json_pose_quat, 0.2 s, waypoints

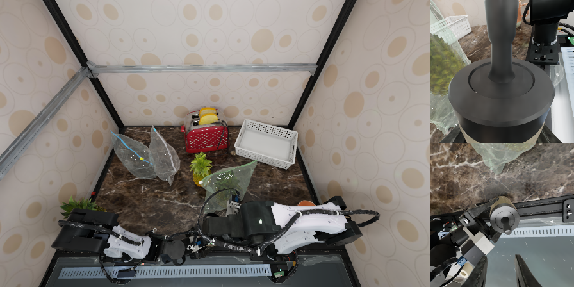R 17 -82 229, 15 26 -96, -19 -94 -28, 33. L 41 -38 72, 36 -85 -38, -93 -29 -24, 65. Camera -128 -53 883, 64 -1 -77, -1 -100 1
{"right": {"position": [0.017, -0.082, 0.229], "rotation": [0.136, -0.983, 0.107, -0.060], "gripper": 0.033}, "left": {"position": [0.041, -0.038, 0.072], "rotation": [0.246, 0.627, -0.544, 0.501], "gripper": 0.065}}

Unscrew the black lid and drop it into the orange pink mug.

{"right": {"position": [0.018, -0.083, 0.228], "rotation": [0.133, -0.983, 0.108, -0.061], "gripper": 0.032}, "left": {"position": [0.040, -0.042, 0.089], "rotation": [0.267, 0.613, -0.531, 0.520], "gripper": 0.048}}
